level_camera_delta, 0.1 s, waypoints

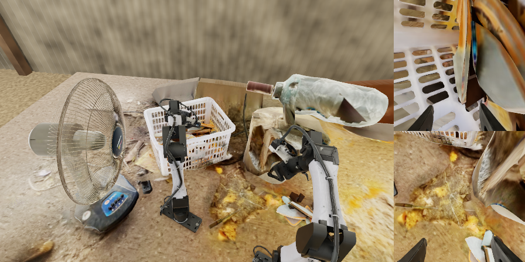R 326 669 500, -35 83 43, 81 4 58, 70. L -45 774 956, 42 59 69, -26 81 -53, 49. Camera 951, 0 67 74, 100 0 0

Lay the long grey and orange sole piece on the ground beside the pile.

R500500500500500500499 L500501502502501500501
